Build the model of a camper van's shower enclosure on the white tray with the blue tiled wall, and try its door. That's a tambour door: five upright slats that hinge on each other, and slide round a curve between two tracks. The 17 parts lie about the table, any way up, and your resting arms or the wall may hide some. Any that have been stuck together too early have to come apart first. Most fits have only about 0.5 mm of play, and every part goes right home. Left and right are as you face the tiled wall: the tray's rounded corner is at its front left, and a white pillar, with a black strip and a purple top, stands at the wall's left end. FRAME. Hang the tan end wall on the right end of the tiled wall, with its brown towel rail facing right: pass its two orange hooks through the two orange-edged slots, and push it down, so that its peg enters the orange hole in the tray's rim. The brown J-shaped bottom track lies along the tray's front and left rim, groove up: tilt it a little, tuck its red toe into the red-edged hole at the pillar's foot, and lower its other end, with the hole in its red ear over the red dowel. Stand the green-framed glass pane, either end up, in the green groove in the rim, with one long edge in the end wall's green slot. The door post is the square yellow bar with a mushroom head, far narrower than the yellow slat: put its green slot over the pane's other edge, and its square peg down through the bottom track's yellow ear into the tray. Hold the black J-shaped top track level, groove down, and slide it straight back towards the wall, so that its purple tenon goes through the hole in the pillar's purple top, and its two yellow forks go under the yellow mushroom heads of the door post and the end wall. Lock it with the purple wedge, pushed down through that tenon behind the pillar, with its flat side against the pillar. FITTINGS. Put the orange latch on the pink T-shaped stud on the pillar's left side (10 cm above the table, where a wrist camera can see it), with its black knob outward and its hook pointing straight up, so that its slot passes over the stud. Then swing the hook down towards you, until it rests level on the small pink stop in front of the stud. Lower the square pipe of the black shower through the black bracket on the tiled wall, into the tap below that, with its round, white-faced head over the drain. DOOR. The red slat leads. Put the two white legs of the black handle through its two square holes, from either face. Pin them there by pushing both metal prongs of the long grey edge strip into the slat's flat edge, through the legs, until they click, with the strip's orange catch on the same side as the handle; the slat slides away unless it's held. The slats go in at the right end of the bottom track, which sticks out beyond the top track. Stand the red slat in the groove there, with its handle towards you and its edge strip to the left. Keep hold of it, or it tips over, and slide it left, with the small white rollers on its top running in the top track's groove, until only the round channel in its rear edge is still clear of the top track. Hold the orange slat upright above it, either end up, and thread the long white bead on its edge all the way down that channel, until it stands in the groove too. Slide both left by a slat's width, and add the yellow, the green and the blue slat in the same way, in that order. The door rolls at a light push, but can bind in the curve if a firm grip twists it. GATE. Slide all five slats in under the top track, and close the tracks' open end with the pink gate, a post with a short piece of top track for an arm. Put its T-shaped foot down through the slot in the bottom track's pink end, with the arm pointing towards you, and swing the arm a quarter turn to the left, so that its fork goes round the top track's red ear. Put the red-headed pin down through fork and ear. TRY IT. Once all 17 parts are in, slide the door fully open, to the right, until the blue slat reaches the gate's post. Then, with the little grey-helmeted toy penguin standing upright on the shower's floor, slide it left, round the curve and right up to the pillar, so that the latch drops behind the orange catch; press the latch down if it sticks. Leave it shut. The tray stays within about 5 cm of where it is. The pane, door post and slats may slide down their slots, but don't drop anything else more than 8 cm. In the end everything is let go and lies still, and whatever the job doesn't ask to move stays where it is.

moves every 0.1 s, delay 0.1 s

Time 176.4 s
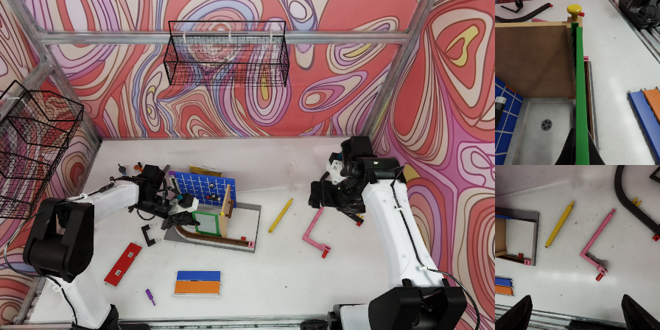C551 R553661347485594532599517496085 L461692349583554490485505401004

L506495497499501498497
L505495494
L504498492
L504500491
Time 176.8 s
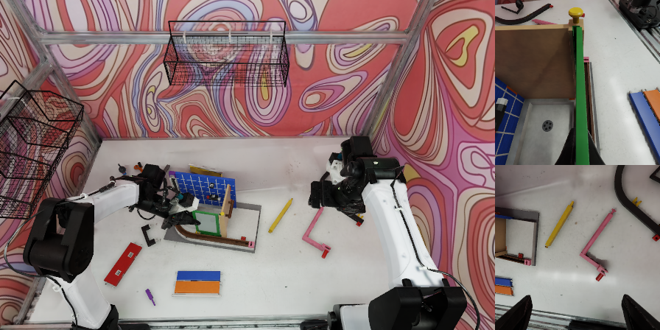C551 R553661347485594532599517496085 L462692349583554490485506401004

L506500494
L507500497
L508499500
L508499502499500496497
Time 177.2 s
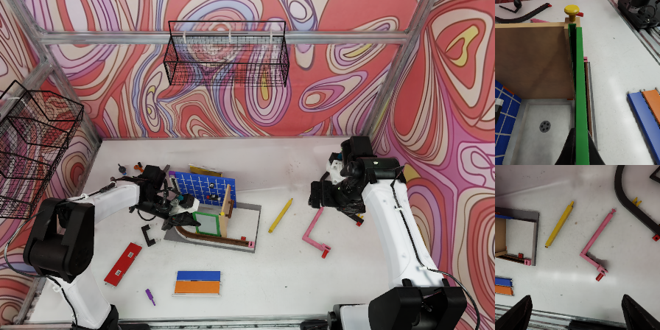C551 R553661347485594532599517496085 L462692349583554490484505401004

L508500504498500494497
L508500503498500495497
L508500502498500495497
L507499502499500496497
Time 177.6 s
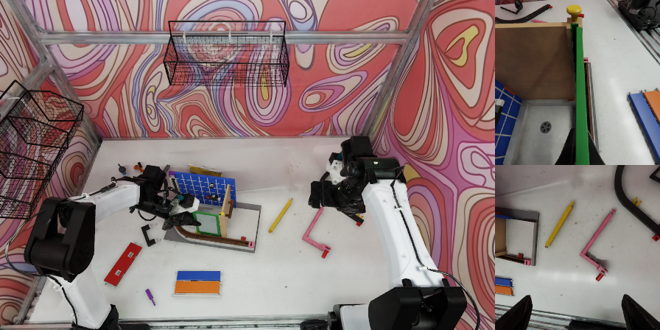C551 R553661347485594532599517496085 L462692349584553490485505401004

L507499502498500496497
L507499502498500496497
L507499502498500496497
L507499502499500496497
